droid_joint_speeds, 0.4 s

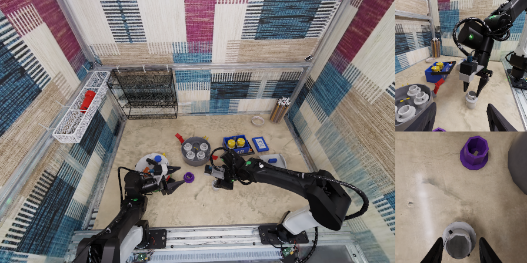R joints 44 87 52 -28 -15 -31, 222 -33 76, 12 49 -86, 98 -21 2, 43. L joints -3 54 8 46 70 0, 206 137 195, 30 -95 0, -95 -30 0, 63. Camera -113 60 882, 63 -1 -78, -3 -100 -1

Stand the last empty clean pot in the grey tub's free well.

[0.00, 0.01, 0.01, -0.01, 0.00, 0.00, 0.68, 0.00, 0.00, 0.00, 0.00, 0.00, 0.00, 0.31]
